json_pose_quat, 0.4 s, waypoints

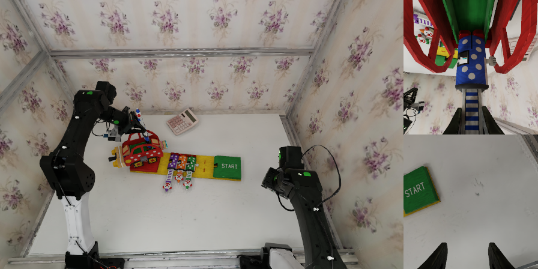R 237 -333 162, 42 -5 -91, -47 -87 -16, 50. L 455 164 232, 17 -66 -73, 96 27 -1, 22. Camera -126 -59 878, 65 -2 -76, -2 -100 1
{"right": {"position": [0.237, -0.333, 0.162], "rotation": [0.029, -0.943, 0.255, -0.212], "gripper": 0.050}, "left": {"position": [0.455, 0.164, 0.232], "rotation": [0.288, 0.560, 0.743, -0.226], "gripper": 0.022}}

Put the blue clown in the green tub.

{"right": {"rotation": [0.028, -0.943, 0.255, -0.212]}, "left": {"position": [0.455, 0.164, 0.224], "rotation": [0.278, 0.563, 0.744, -0.229], "gripper": 0.000}}
